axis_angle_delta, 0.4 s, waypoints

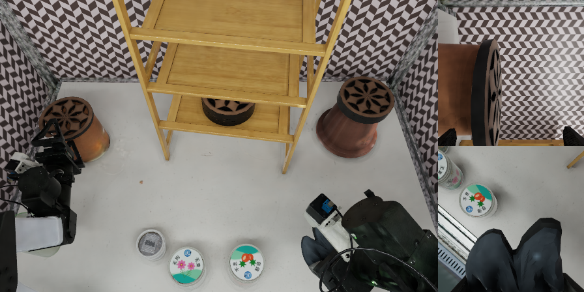R 120 -189 264, 31 28 -91, 67 -75 0, 73. L 418 384 177, 98 18 -1, 1 0 100, 95. Camera 2 -8 830, 51 1 -86, 1 -100 -1

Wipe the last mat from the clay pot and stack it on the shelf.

right position: 0.0 0.0 0.0; rotation: -0.68 0.65 -0.34 0.1; gripper: 3.2
left position: 0.0 0.0 -1.2; rotation: -0.56 0.83 0.01 0.3; gripper: 1.4
